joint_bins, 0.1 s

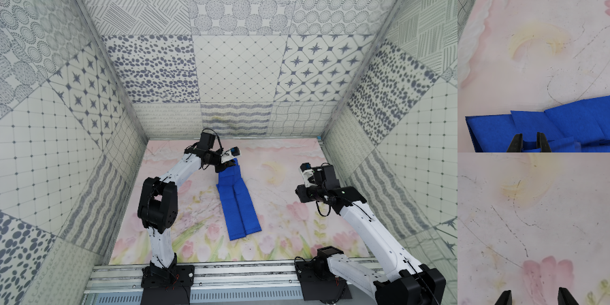R joints 9 60 51 -48 0 0, 274 -256 170, 54 10 -84, 18 -98 0, 35. L joints -20 111 90 -30 38 56, 428 35 170, 22 -76 -61, -97 -11 -22, 12. Camera -97 77 890, 64 -3 -77, -3 -100 1

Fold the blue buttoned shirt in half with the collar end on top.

128 128 128 128 128 128 103 119 109 107 138 118 127 0
